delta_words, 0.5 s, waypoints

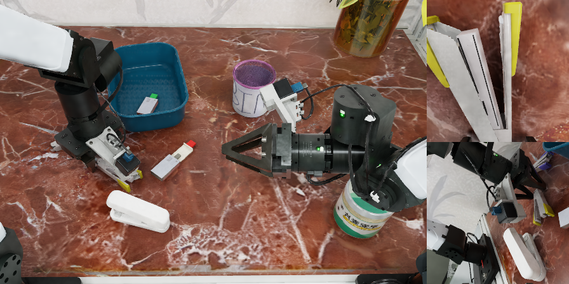R 38 430 347, -98 17 14, 22 87 44, 38. L -208 556 422, -2 100 -2, -63 -2 -77, 38. Camera 571, 2 76 65, 100 -2 0

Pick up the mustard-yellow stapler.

R right 0 tipaway 0 close 1 L right 1 down 1 near 1 tipright 1 close 3
